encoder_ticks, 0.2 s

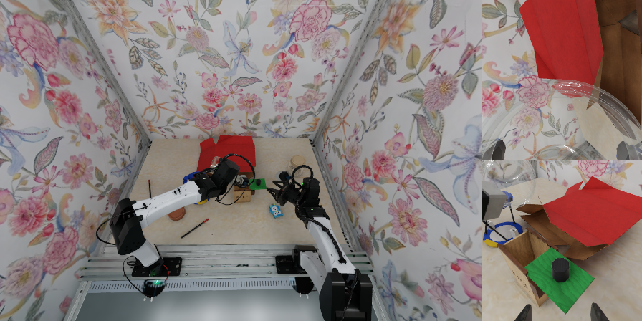R joints -2 53 29 -4 -46 -20, 284 -198 188, 65 69 -33, 73 -69 -1, 45. L joints -52 97 80 -27 -41 74, 362 17 220, 85 -3 -53, -49 30 -82, 86. Camera -121 -50 881, 63 -1 -78, -2 -100 0
2020,2649,2377,2006,1528,1822,45,1454,3147,2962,1738,1585,2894,86

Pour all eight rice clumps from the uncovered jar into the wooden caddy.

2020,2649,2377,2006,1528,1822,45,1559,3051,2867,1838,1926,2688,75
